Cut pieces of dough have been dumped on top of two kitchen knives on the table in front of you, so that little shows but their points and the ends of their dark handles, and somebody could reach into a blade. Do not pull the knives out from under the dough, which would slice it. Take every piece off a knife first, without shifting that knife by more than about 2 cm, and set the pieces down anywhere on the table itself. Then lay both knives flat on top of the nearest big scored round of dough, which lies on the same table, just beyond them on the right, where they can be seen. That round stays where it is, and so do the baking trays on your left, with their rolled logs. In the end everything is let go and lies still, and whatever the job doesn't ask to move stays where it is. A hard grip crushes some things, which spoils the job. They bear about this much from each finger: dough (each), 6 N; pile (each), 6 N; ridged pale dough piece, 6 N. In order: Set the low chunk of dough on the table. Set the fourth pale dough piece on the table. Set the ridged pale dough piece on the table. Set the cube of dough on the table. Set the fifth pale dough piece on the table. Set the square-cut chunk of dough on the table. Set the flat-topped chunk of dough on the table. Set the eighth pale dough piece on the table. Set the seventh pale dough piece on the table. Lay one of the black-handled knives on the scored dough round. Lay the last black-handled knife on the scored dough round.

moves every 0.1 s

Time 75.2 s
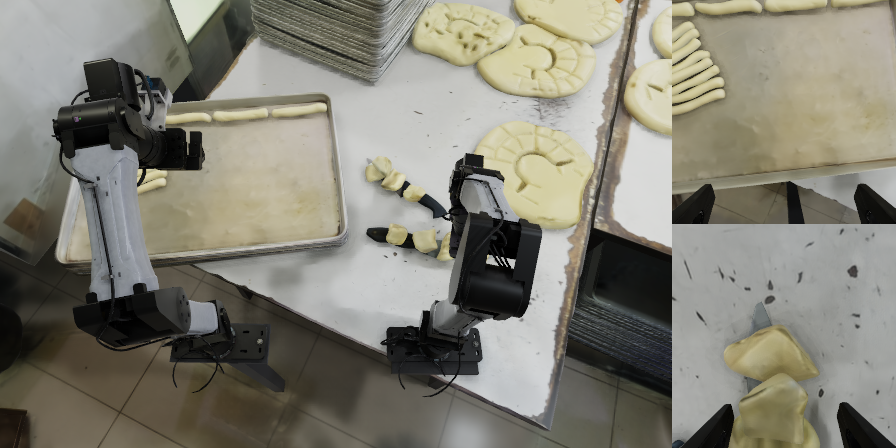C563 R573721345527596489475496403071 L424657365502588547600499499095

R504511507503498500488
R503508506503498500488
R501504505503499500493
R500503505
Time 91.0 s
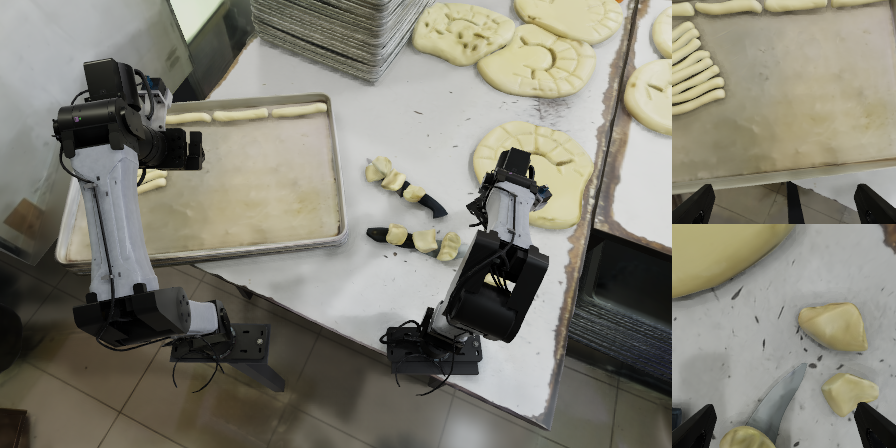C563 R585714351529595507535496407094 L424657365502588547600499499095

R436514491501568510500
R444507495503564506500
R450504497503558505500
R464503497502547504500
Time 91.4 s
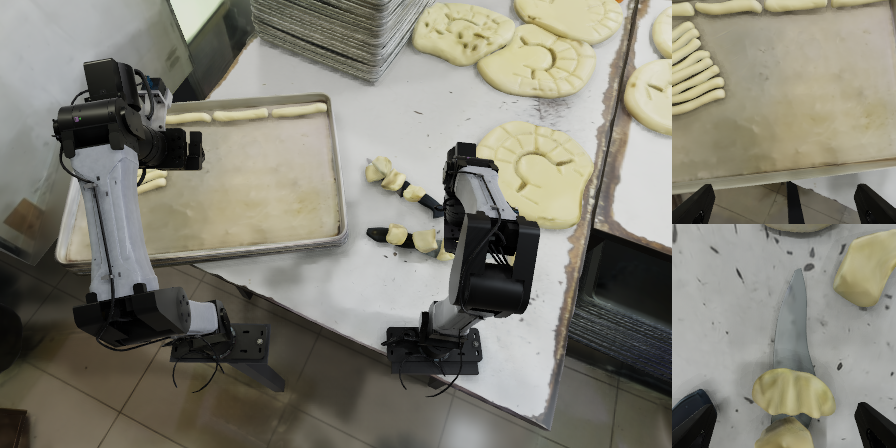C563 R566717352521598496484499401094 L424657365502588547600499499095

R475502496501536503500
R487500496500523501500
R493498497499514500500
R498498498498508499500
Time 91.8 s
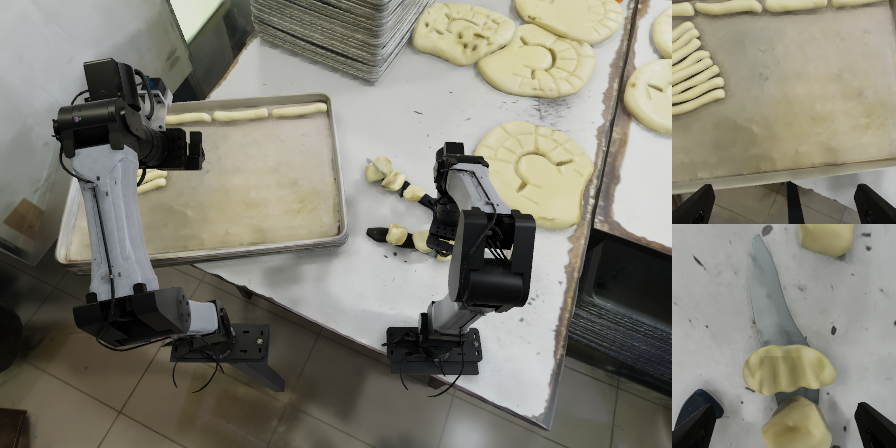C563 R562718352517598494461501408094 L424657365502588547600499499095

R499498498498504499500
R499498498497502499500
R499498498497501499500
R500499498
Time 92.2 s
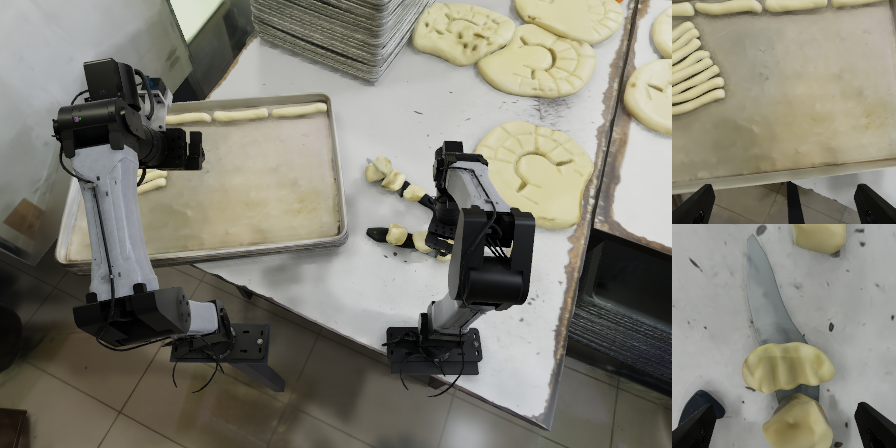C563 R561718352517598493459500409094 L424657365502588547600499499095

R501499498
R501499498
hold
hold
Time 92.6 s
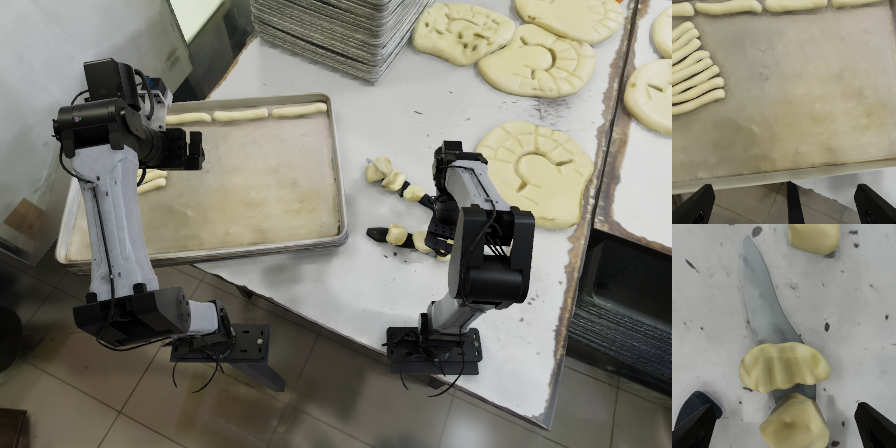C563 R561718351517598491459499409094 L424657365502588547600499499095

hold
hold
R503505499
R504510498
R505517497
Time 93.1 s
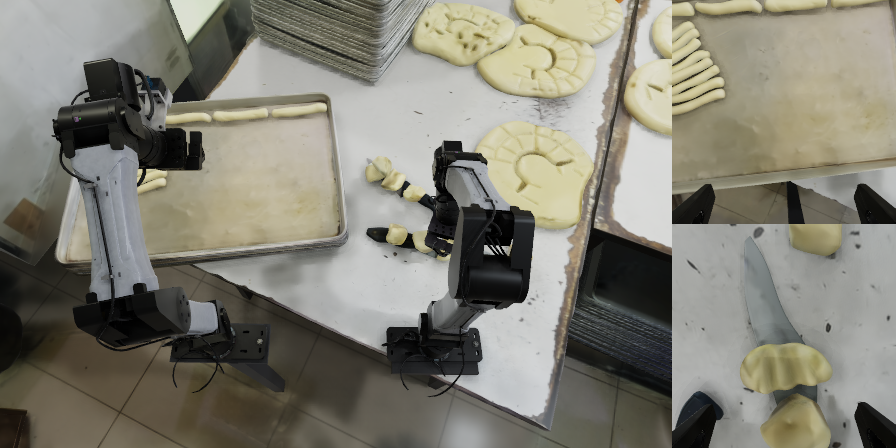C563 R562718351518598491459499409094 L424657365502588547600499499095

R505522496
R506525496
R507524498
R507522499
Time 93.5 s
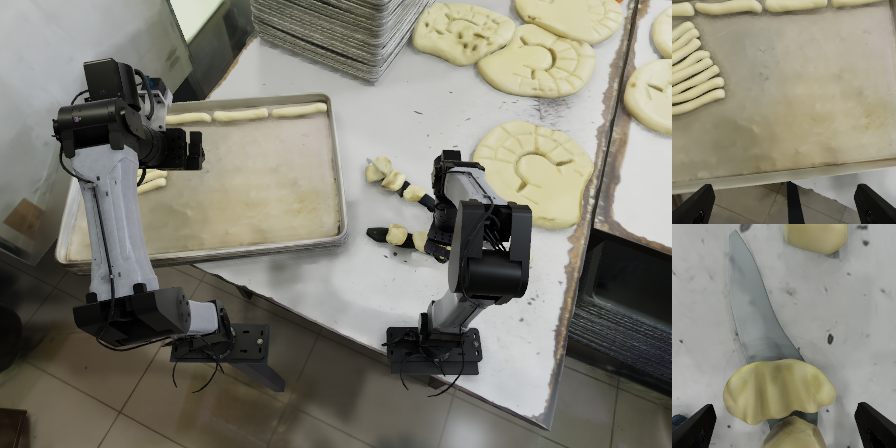C563 R562724350518598490459498409094 L424657365502588547600499499095

R506519500
R505515501
R504511500
R503508499
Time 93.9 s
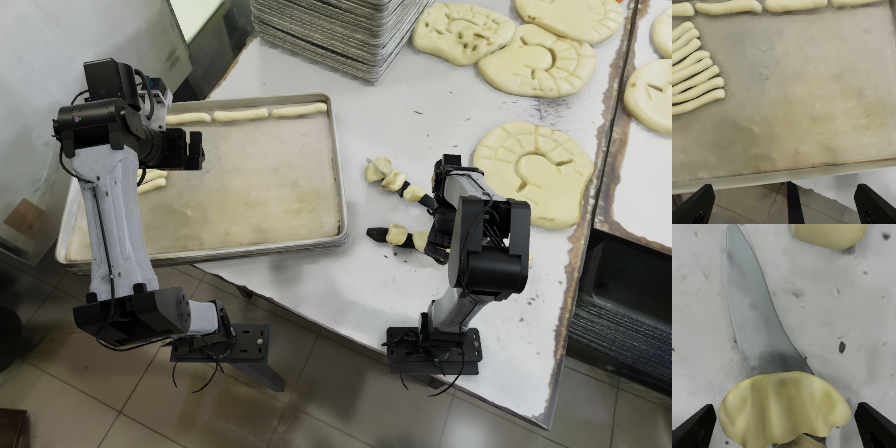C563 R563728350518598491459499409094 L424657365502588547600499499095

R503506498
R503506497
R503506496
R503506496
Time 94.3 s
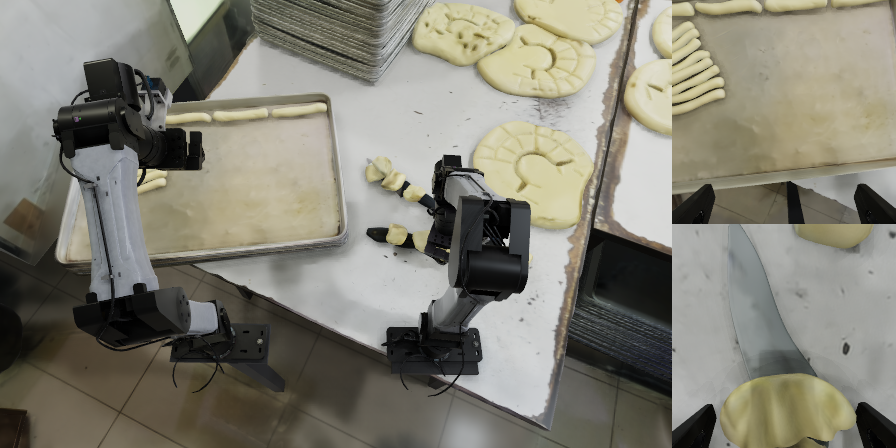C563 R563728351518598492459500409094 L424657365502588547600499499095

R502504496
R501501499500500500483
R501500500500500500483
R501499500500500500490
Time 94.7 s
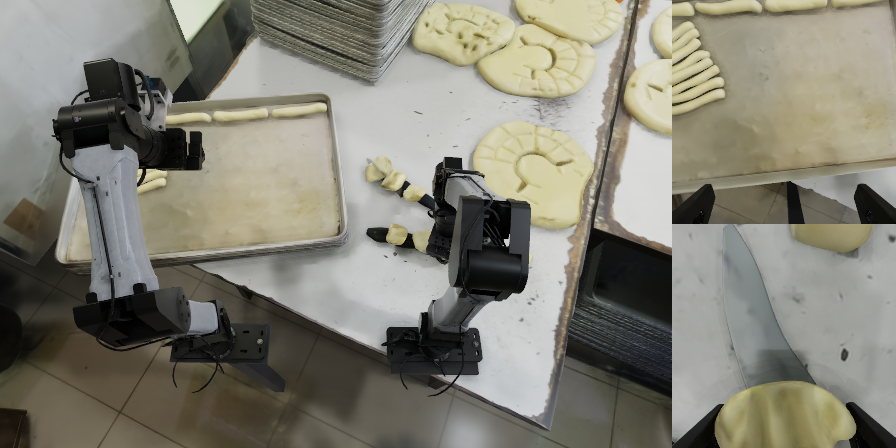C563 R564729350518598491459499409079 L424657365502588547600499499095

hold
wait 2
R500487501502500500500
R500475503504500500500
R510459507503496499500
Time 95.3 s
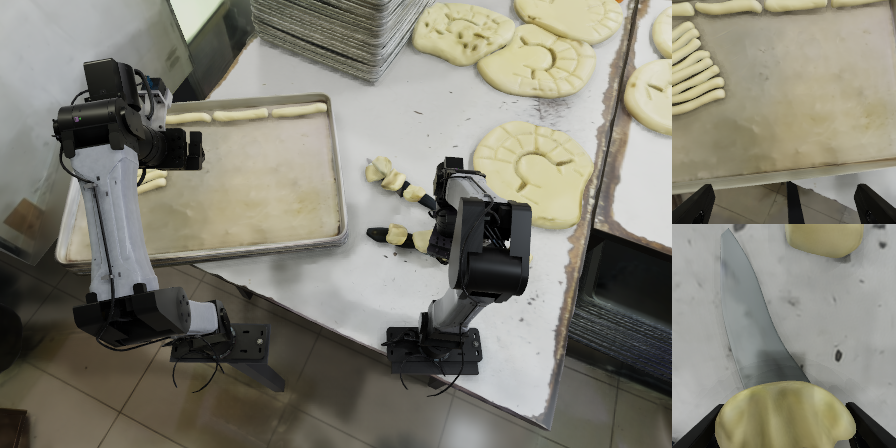C563 R564727349518598491459499409078 L424657365502588547600499499095

R520446513503493498500
R540464519497485498500
R553488518491478498500
R560507517488473497500
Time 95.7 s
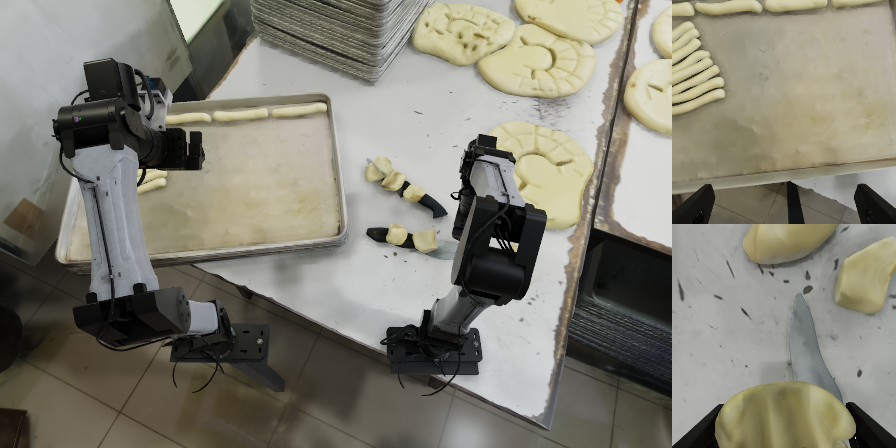C563 R578718355520598491468498405078 L424657365502588547600499499095

R560513521489470497500
R549514525495472497500
R541516529499475496500
R525516523501482497500
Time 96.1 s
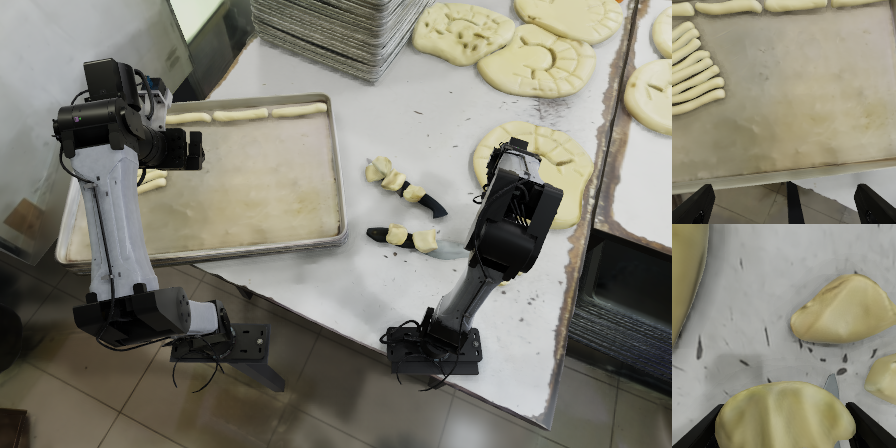C563 R593725357522596486490488401078 L424657365502588547600499499095

R515514518502488497500
R509508516504493497500
R506507512504496498500
R504507508502498498500
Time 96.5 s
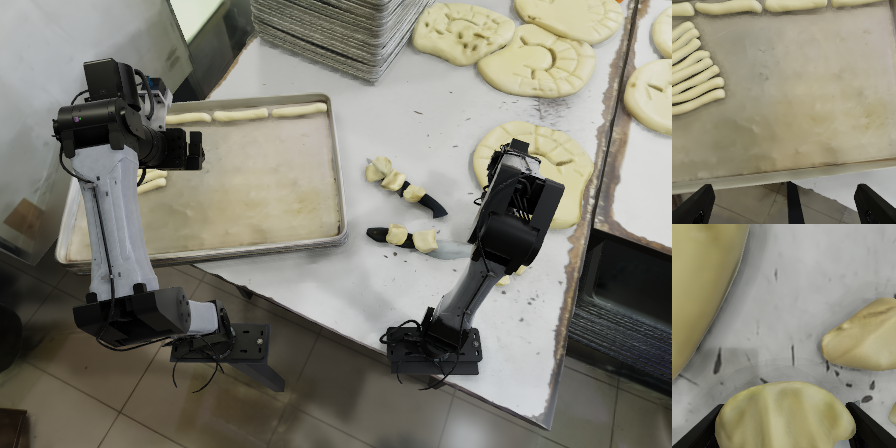C563 R595729361524596489497489401078 L424657365502588547600499499095

R502508505
R501505504
R501503504
R501501504
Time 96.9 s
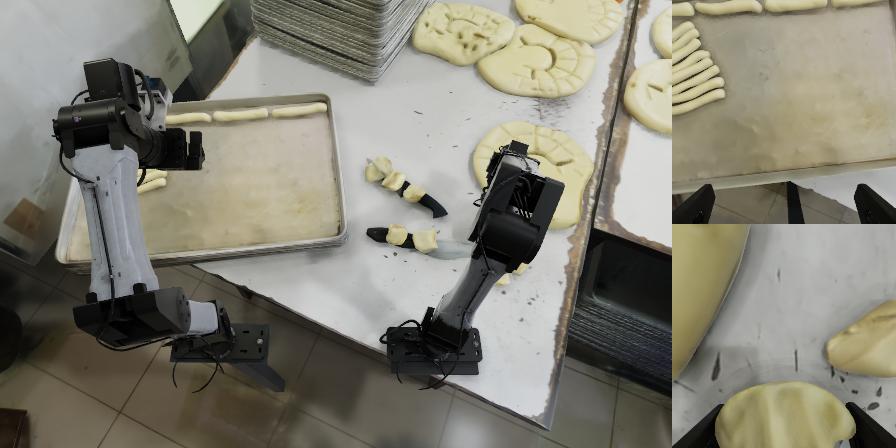C563 R595730361525596489497489401078 L424657365502588547600499499095

R500501503
R500501503
R500501503
R500501503501499499517
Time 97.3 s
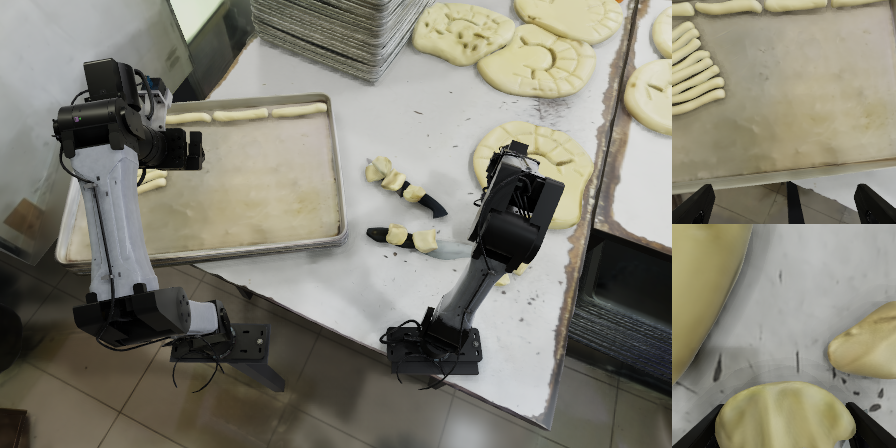C563 R596730361525596489497490401082 L424657365502588547600499499095

R499501502501500500517
R499501501501500500510
hold
hold
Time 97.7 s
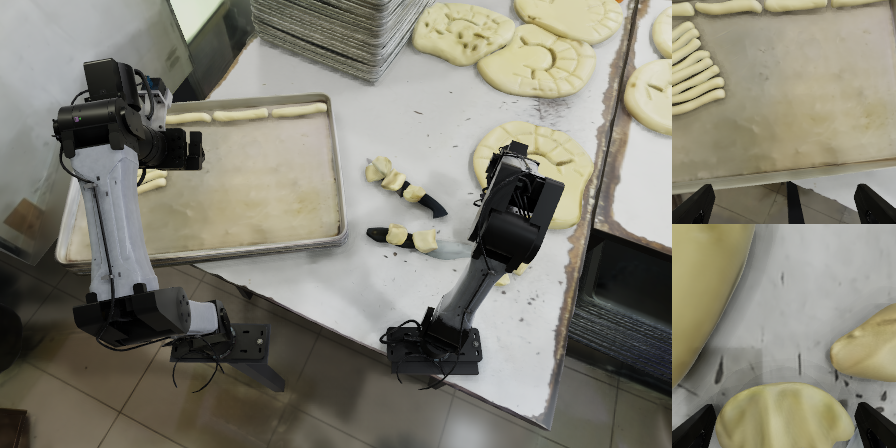C563 R596730361526596490497490401094 L424657365502588547600499499095

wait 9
R497482502503500499500
R496464504506500498500
R475457498507498500500
R456455494507496502500
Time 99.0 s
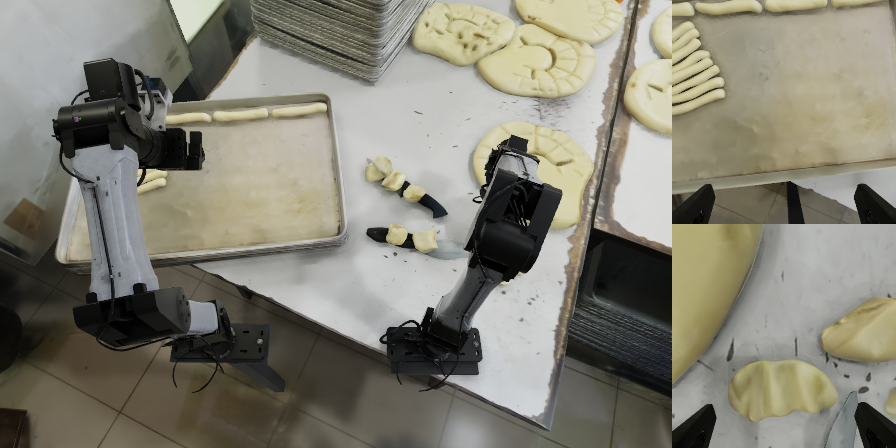C563 R592722362528596495500495400094 L424657365502588547600499499095

R436469487505494505485
R425484478502494507485
R423492474500496508492
R425492475501497508500
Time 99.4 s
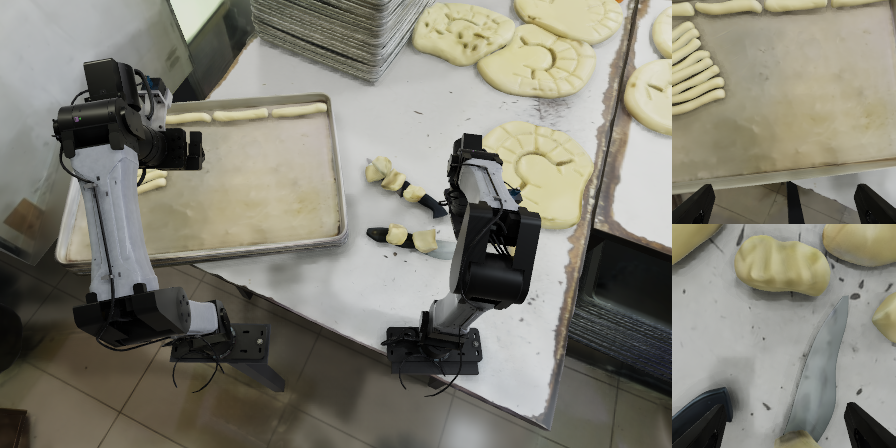C563 R568716358523597502512499401080 L424657365502588547600499499095

R435491480502499508500
R444491481502501507500
R462494485500503505500
R473495487500503504500
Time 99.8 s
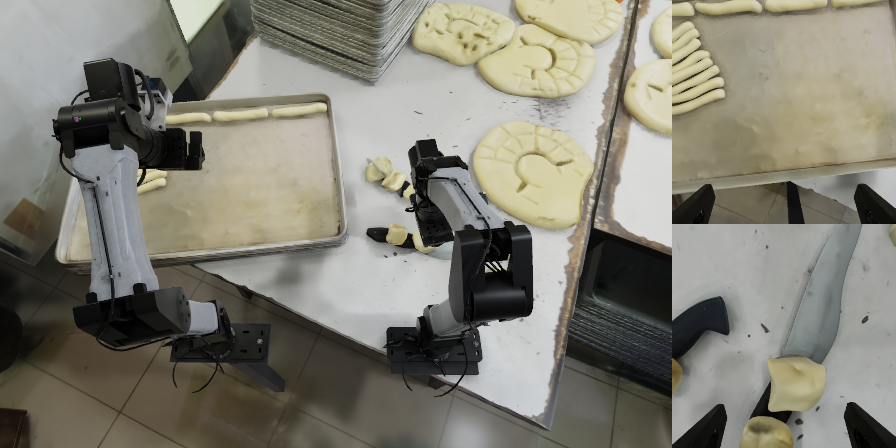C563 R550714355518598506518503402080 L424657365502588547600499499095

R487501490497504502500
R495504491496504501500
R498504493496503501500
R499503494496502501500
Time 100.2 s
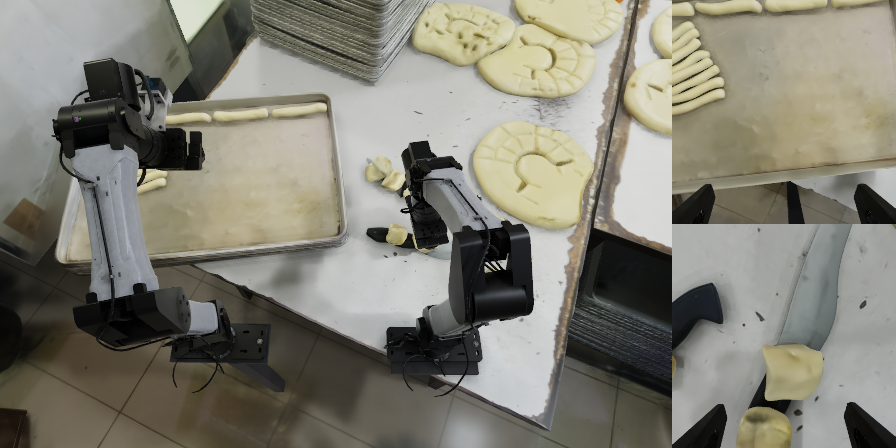C563 R548715354517598505515502401080 L424657365502588547600499499095

R499503494497502501500
R500502495497501500500
R500502495497501500500
R500501496
R500501496
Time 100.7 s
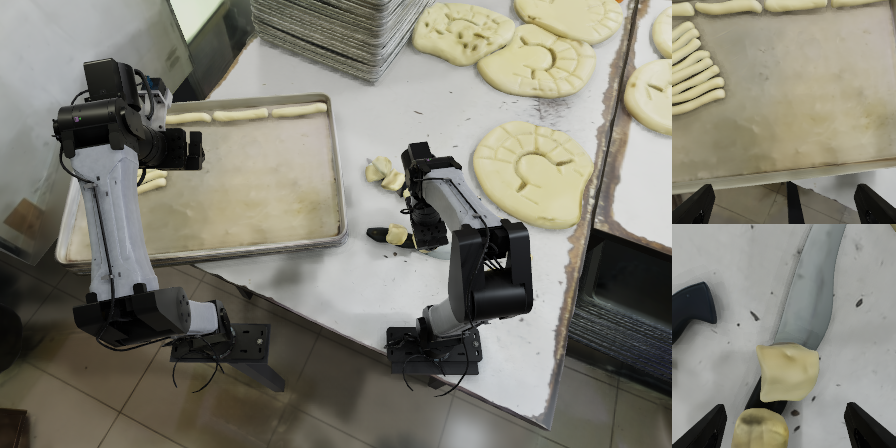C563 R548715353517599502515500401080 L424657365502588547600499499095

R500500498
hold
hold
hold
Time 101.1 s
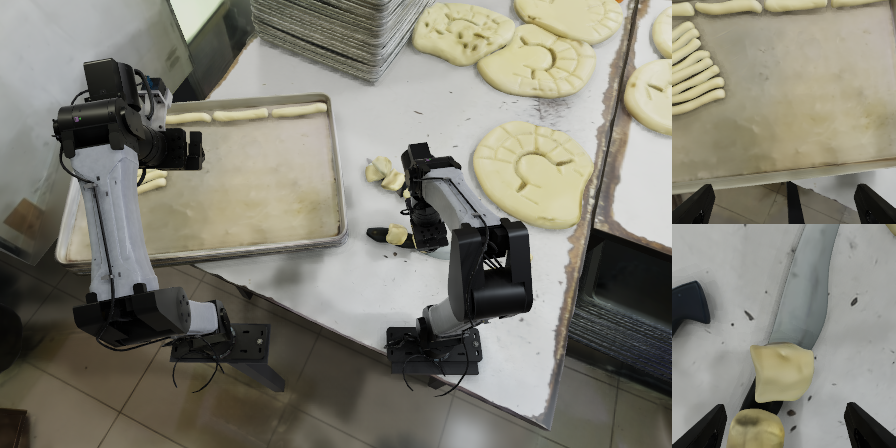C563 R548715352517599501514499401080 L424657365502588547600499499095

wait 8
R501505501
R501511501
R502518501
R503524500500501500500
R505527499
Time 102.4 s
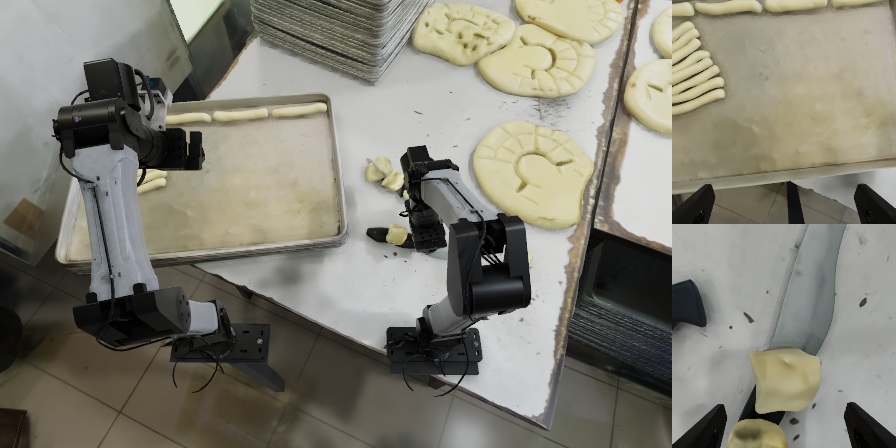C563 R548719353517599501514498401080 L424657365502588547600499499095

R505527501
R504524501
R503521502
R503516501502499500488
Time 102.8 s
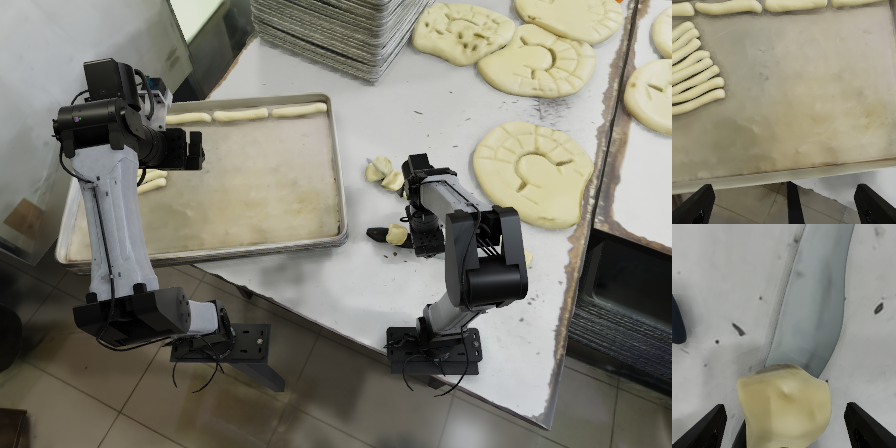C563 R549726353517599500512498401077 L424657365502588547600499499095

R503512501501498500488
R502509499501498500493
R502507498
R502506497
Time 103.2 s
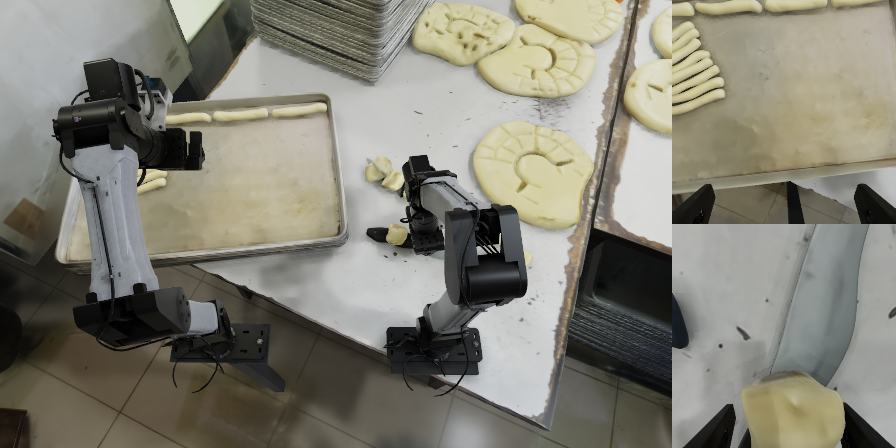C563 R549727354516599502513500401068 L424657365502588547600499499095

R502505496
R502505496
R502504496
R501501498500500500480
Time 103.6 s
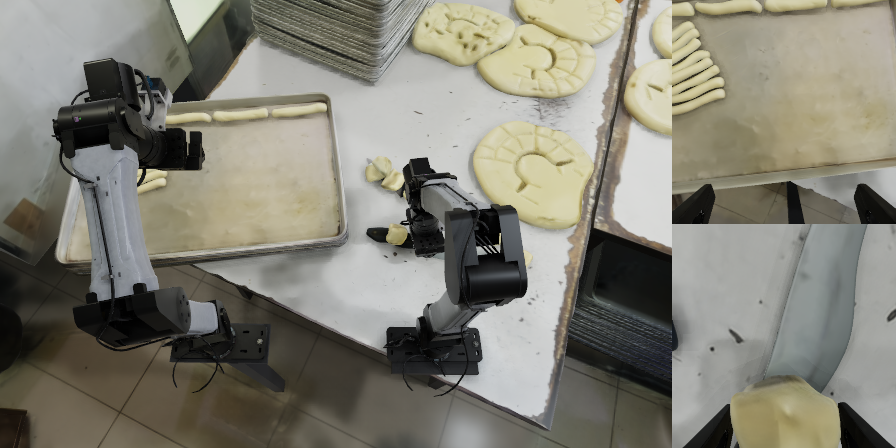C563 R550728353517599501514499401064 L424657365502588547600499499095

R500499500500500500480
R500499500500500500489
hold
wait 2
R500499500500500500507
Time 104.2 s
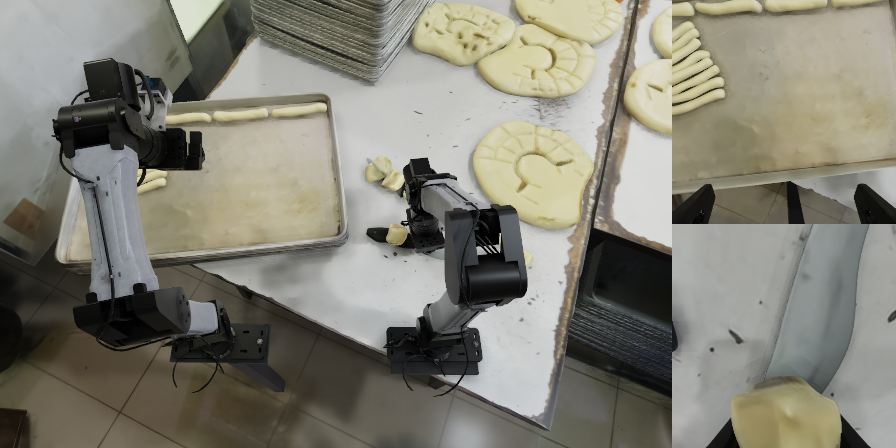C563 R550728353517599502514499401050 L424657365502588547600499499095

R500499500500500500507
hold
hold
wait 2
R500499500500500500491
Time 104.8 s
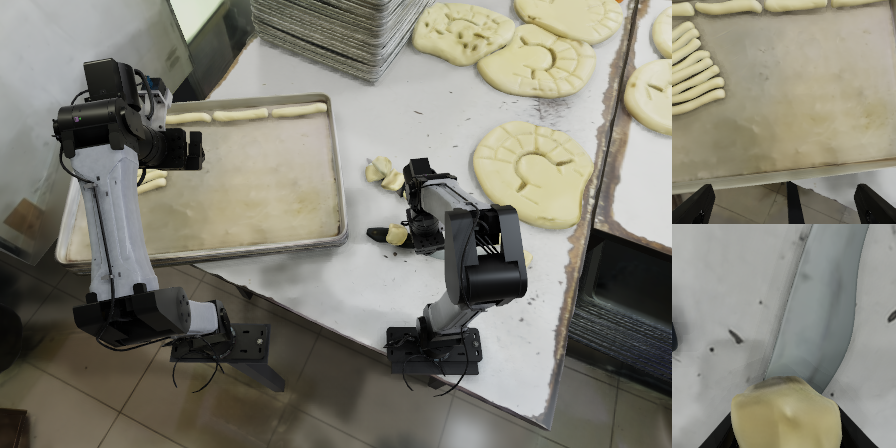C563 R550728353517599502514499401054 L424657365502588547600499499095

R500499500500500500491
R500499500500500500495
hold
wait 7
R500487503502500501500
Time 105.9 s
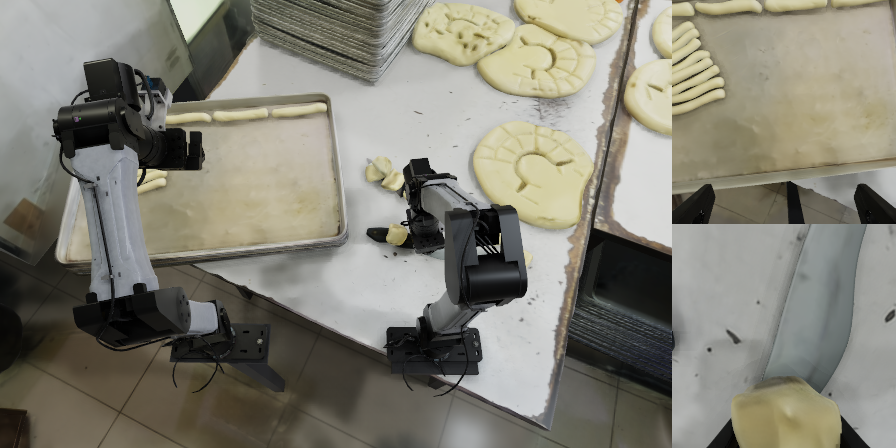C563 R550728352517599501514499401049 L424657365502588547600499499095

R499475504504500501500
R509464508502500499500
R520459511498500497500
R540476517493500493500
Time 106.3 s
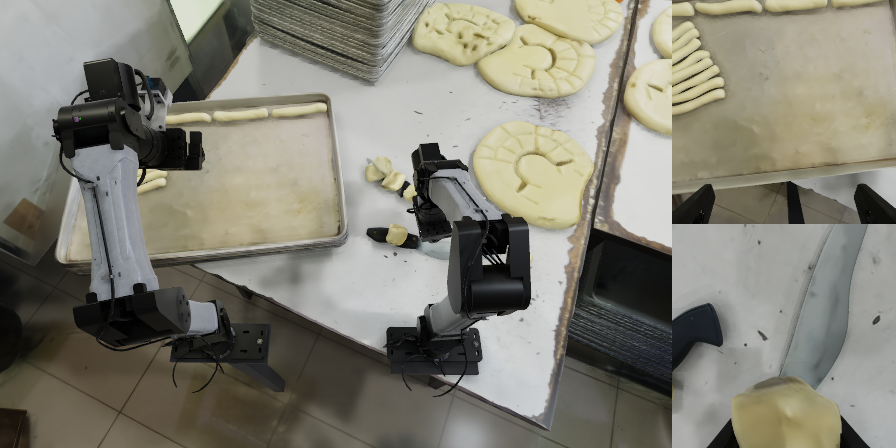C563 R553717357516599505512503401049 L424657365502588547600499499095

R554495520489499490500
R562513520487497488500
R564517523488496488500
R553519523492495489500
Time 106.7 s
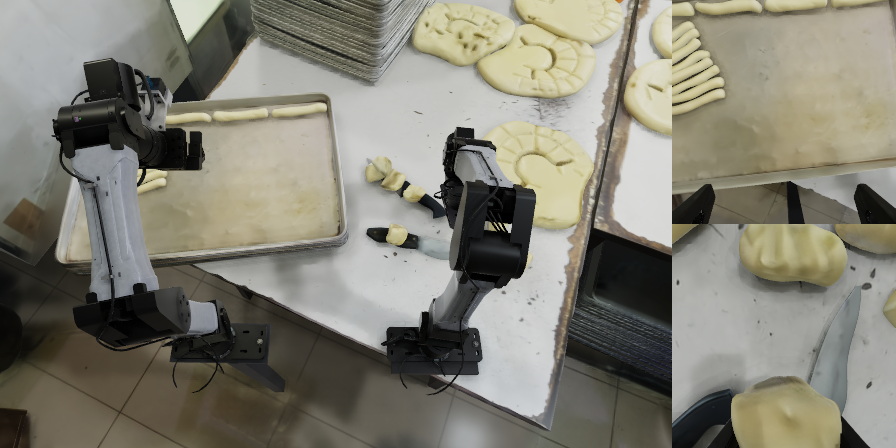C563 R572720363523597492509490401049 L424657365502588547600499499095

R543522523495495489500
R526523516497495492500
R515521511498496494500
R509515509501497495500
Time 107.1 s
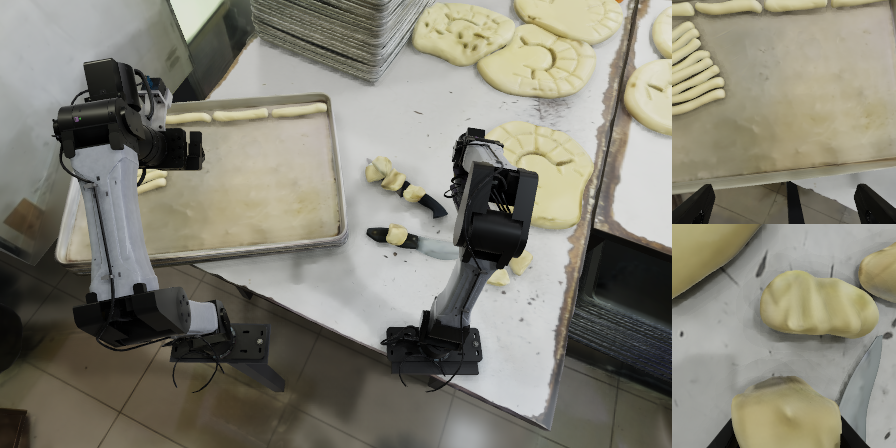C563 R579726366528595489512485402049 L424657365502588547600499499095

R507513506501498496500
R505513503500499496500
R504514499499499497500
R504513497498499497500
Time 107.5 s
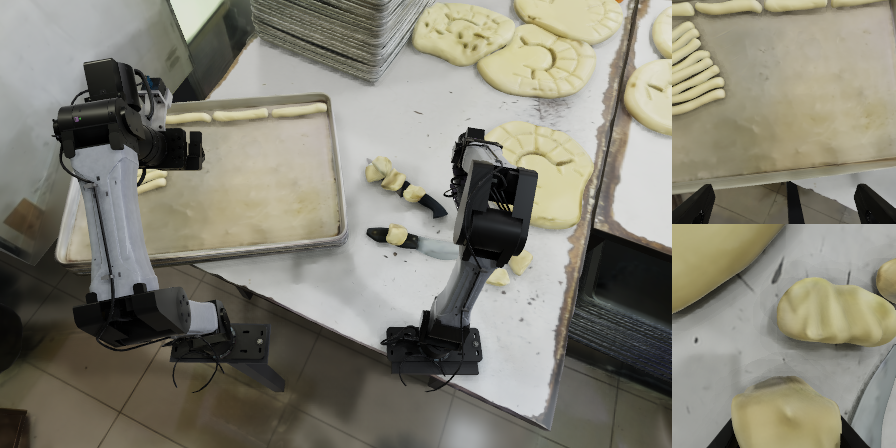C563 R580727368529595492513488402049 L424657365502588547600499499095

R504510497498499497500
R503509497498500497500
R503509497497500497500
R503509496497500497500
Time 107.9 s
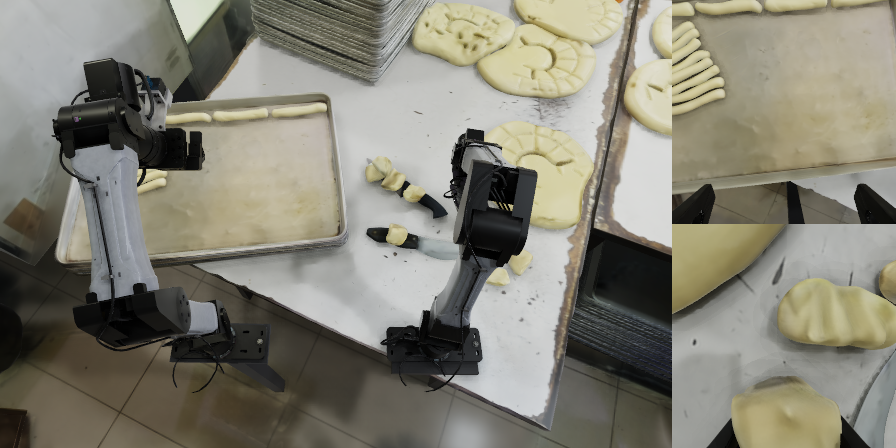C563 R580728368530595491513487402049 L424657365502588547600499499095

R503507497498500498500
R501504498499500499531
R500500500500500499531
R499500501500500500517
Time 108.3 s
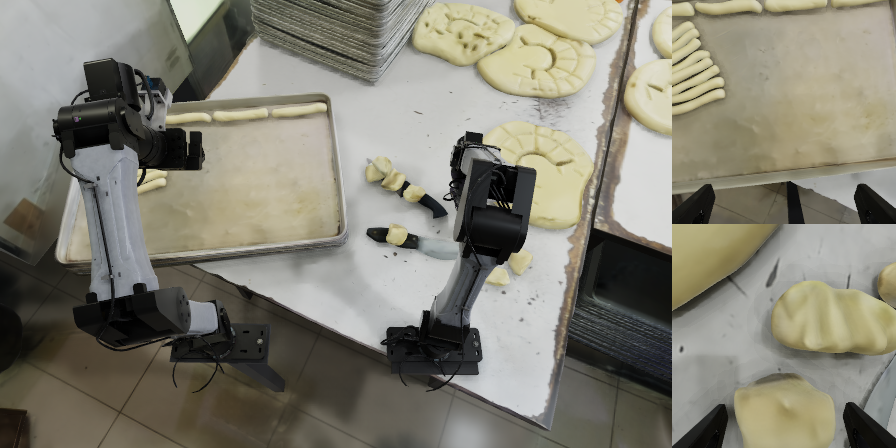C563 R581730367532594490513485402079 L424657365502588547600499499095

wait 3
R499481502503500500500
R499461504506500499500
R482446499507497502500
R465434496508493504500
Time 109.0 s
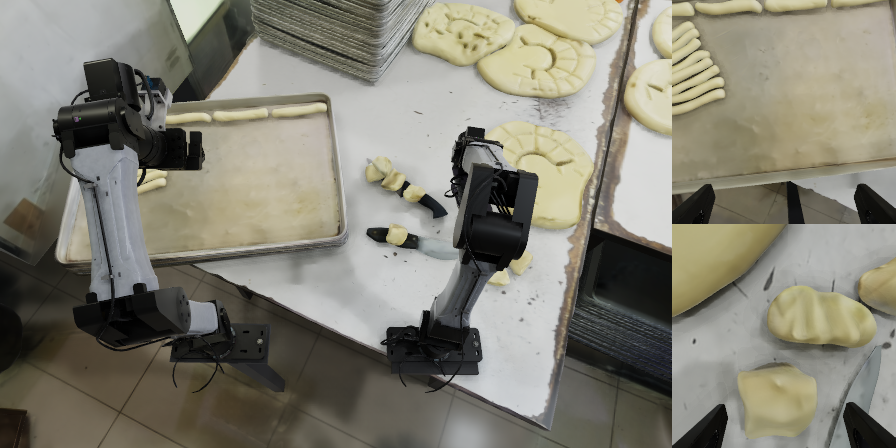C563 R579722367532594493514488402079 L424657365502588547600499499095

R439449488507489508507
R423471479504486512507
R415488472501485514500
R414496468499486515500
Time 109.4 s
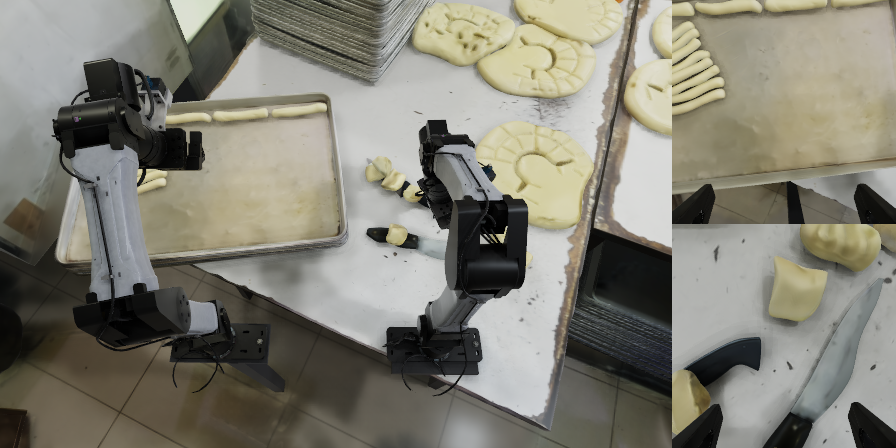C563 R556712364526597504533495406085 L424657365502588547600499499095

R422495473500489514500
R430493477502491513500
R450493482502495511500
R464494485501498509500
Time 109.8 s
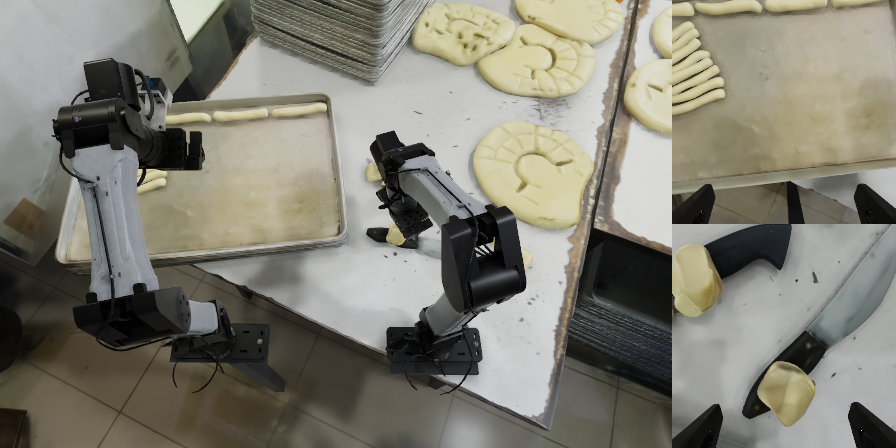C563 R535711359516598508546500411085 L424657365502588547600499499095

R481499489498501506500
R491504491496502503500
R495504492496501502500
R496503493497500502500
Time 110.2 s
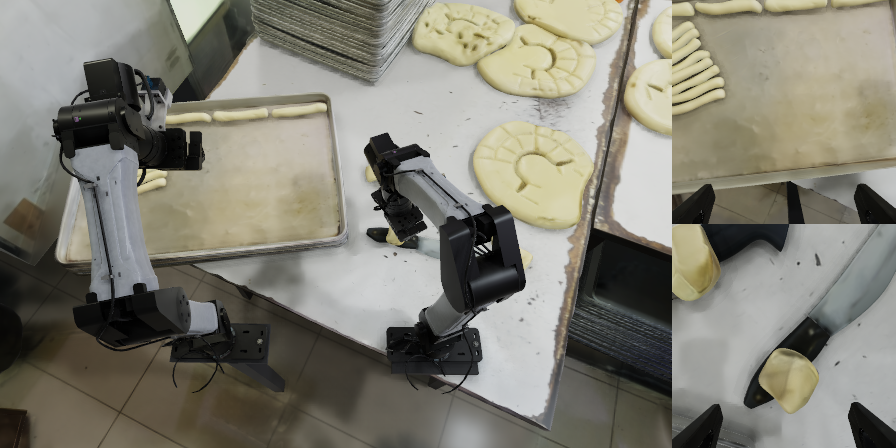C563 R533712358514599507545500411085 L424657365502588547600499499095

R495501494498500502500
R495501494498500503500
R496500494498500503500
R496500494498500502500
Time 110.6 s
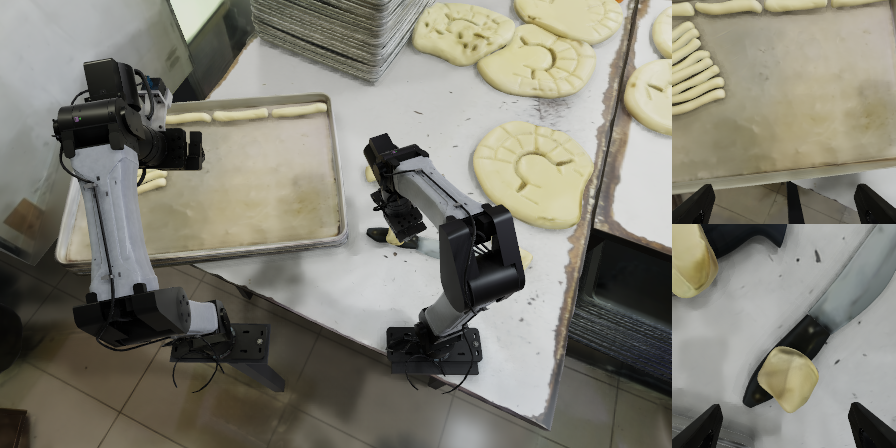C563 R532712358513599506545500411085 L424657365502588547600499499095

R497500495
R498500496
R499499497
hold
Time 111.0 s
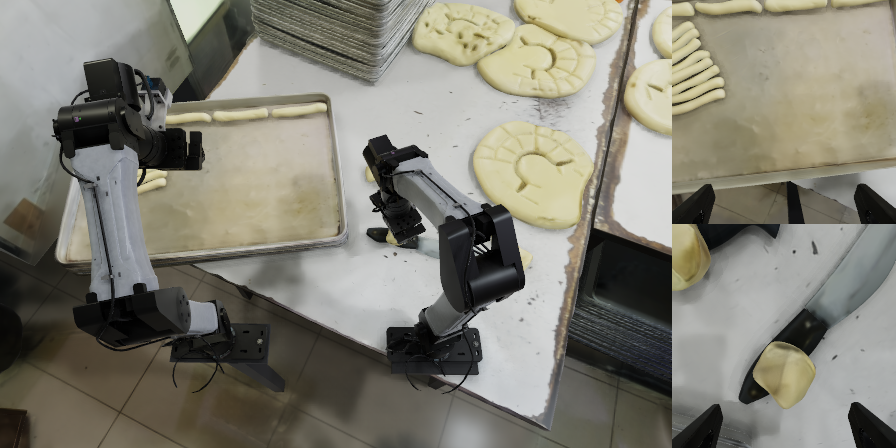C563 R531712356512599505545499411085 L424657365502588547600499499095

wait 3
R500498501
R500498501
hold
hold
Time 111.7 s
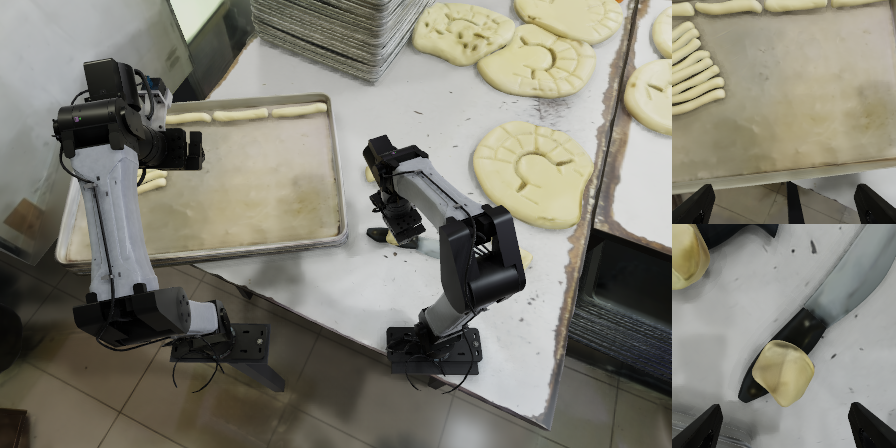C563 R531712356512599505545499411085 L424657365502588547600499499095

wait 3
R501506501
R502512502
R502519502
R503523504500499500500
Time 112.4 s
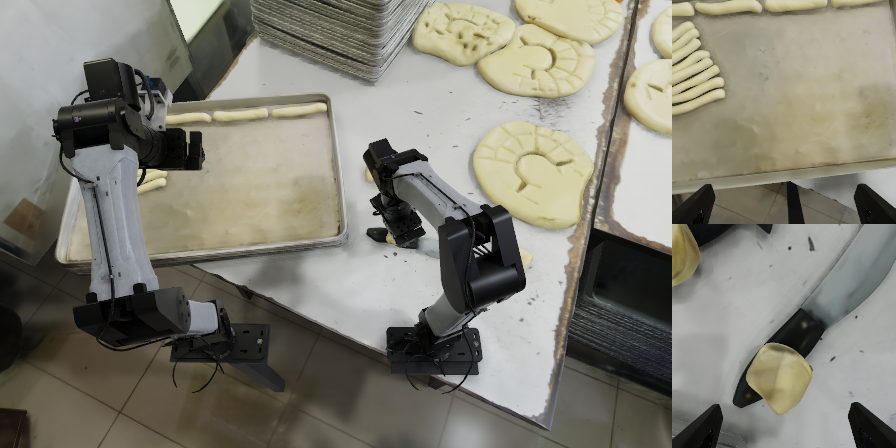C563 R532715355512599504545498411085 L424657365502588547600499499095

R503525506
R502527507
R503526507
R503524508
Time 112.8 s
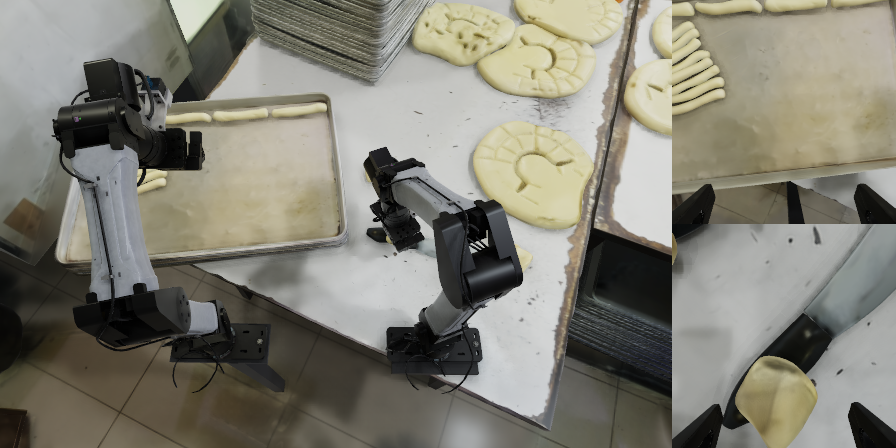C563 R532721355512599504546498411085 L424657365502588547600499499095

R502518508501499501489
R502514507501499501489
R501510505500499500493
R501509504
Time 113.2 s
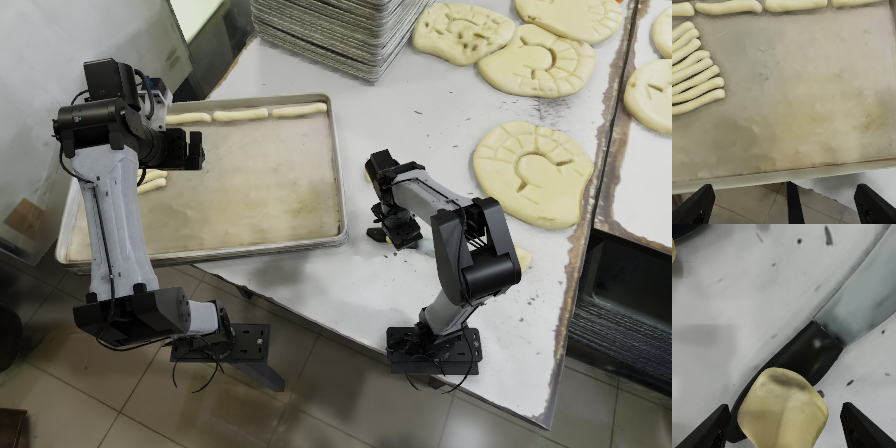C563 R532723357512599506546500411075 L424657365502588547600499499095

R502508502
R502508502
R502507501
R502507501
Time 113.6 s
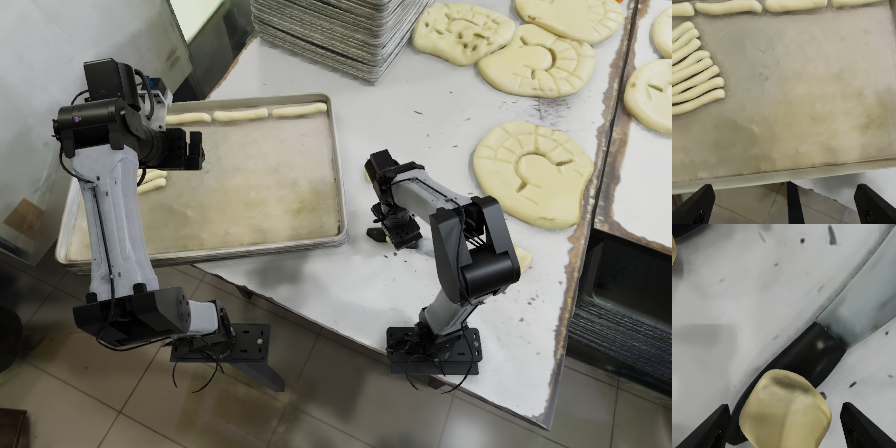C563 R532724357512599506546500411075 L424657365502588547600499499095

R502505501499500500480
R502503500500500500480
R501501500500500500489
hold
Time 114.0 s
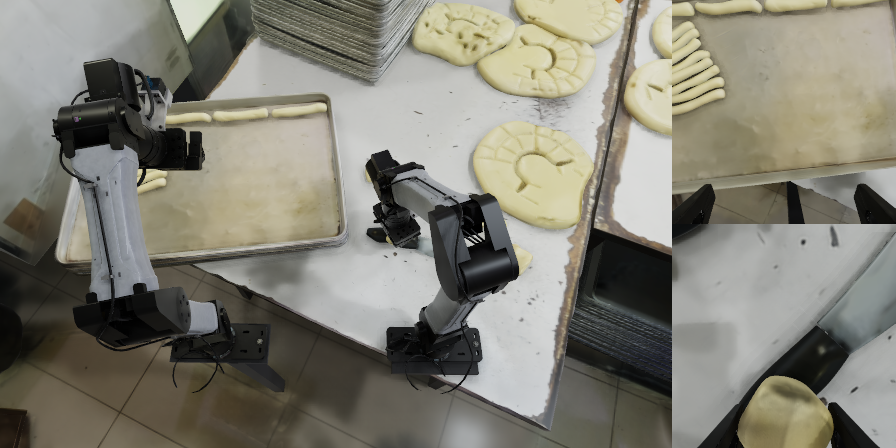C563 R533725357512599505546499411056 L424657365502588547600499499095

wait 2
R500485501502500501500
R499470502504500502500
R510453509503495501500
R519438518503489500500
R538459531499479499500
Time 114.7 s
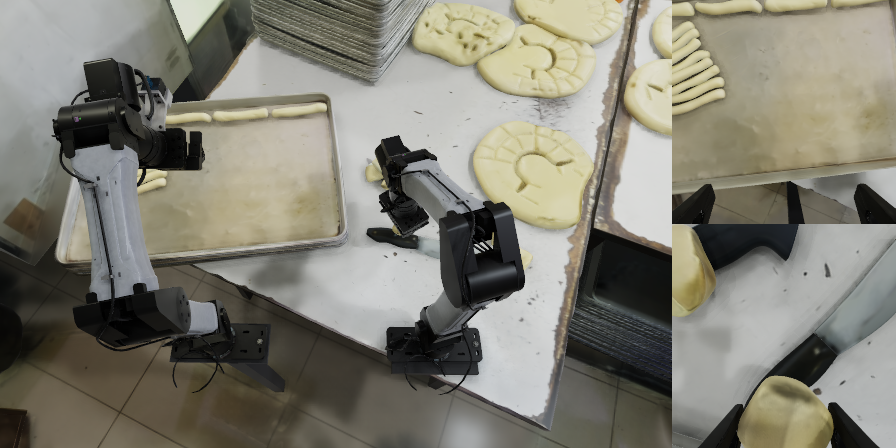C563 R537714362511599509550502413056 L424657365502588547600499499095

R552488534494469497500
R561509535491462495500
R559516540491457496500
R556509550497454498500
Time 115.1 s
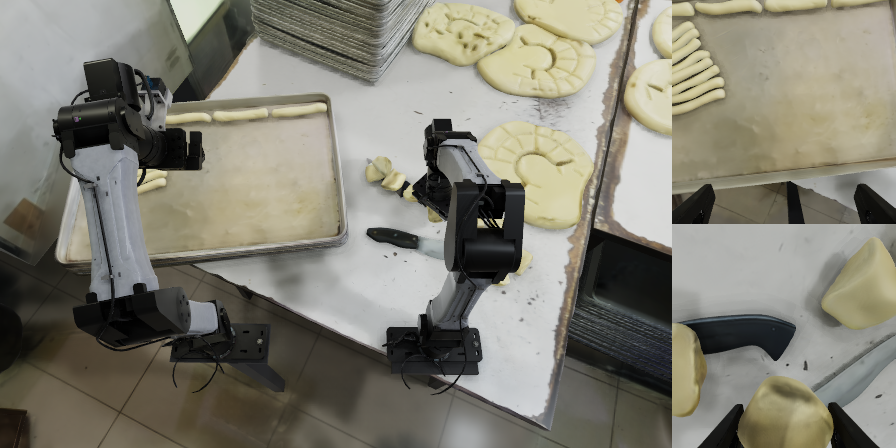C563 R559718370512599499571491430056 L424657365502588547600499499095

R555503558501453499500
R547508552502457499500
R538516544501461499500
R520518529501472500500
